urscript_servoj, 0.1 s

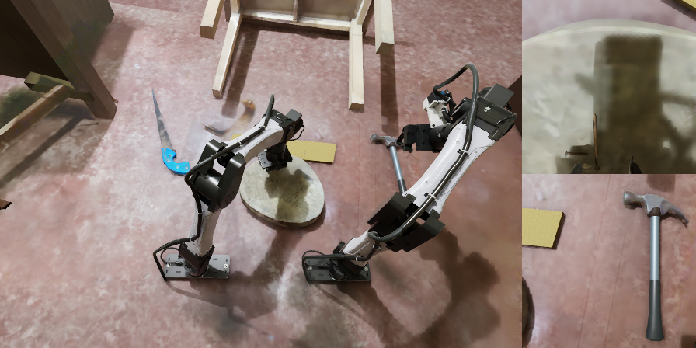R joints -41 92 112 -88 -18 -37, 281 -391 310, 49 1 -87, 1 -100 -1, 92. L joints -37 117 97 -71 0 -56, 311 -12 87, 0 1 -100, 34 -94 -1, 25. Camera -162 40 915, 48 -1 -88, 2 -100 2
servoj([-0.7153, 1.5986, 1.9487, -1.5357, -0.3228, -0.6535]) # right
rq_move(0) # right
servoj([-0.6454, 2.0382, 1.6889, -1.2308, 0.0066, -0.9850]) # left
rq_move(187) # left

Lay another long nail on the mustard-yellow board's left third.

servoj([-0.6333, 2.0484, 1.6351, -1.1959, 0.0072, -0.9729]) # left
rq_move(183) # left
